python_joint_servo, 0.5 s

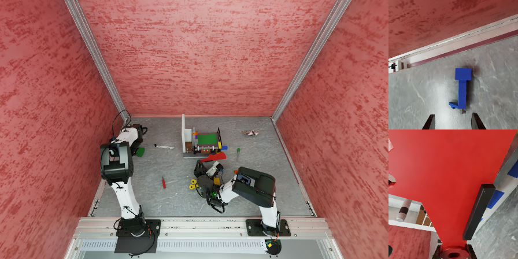R joints 65 116 39 61 54 80, 302 14 88, 97 17 -16, -8 -40 -91, 26. L joints 7 115 84 -68 -39 -67, 323 453 87, -20 61 -77, 90 -19 -39, 35. Camera -126 56 892, 64 -1 -77, 0 -100 1
right.servo_j([1.128, 2.029, 0.688, 1.066, 0.936, 1.400])
right.gripper.move(0.026)
left.servo_j([0.130, 2.004, 1.461, -1.183, -0.674, -1.164])
left.gripper.move(0.035)

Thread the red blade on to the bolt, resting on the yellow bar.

right.servo_j([1.114, 2.072, 0.731, 1.241, 0.926, 1.408])
right.gripper.move(0.000)
left.servo_j([0.130, 2.004, 1.461, -1.183, -0.676, -1.164])
left.gripper.move(0.034)
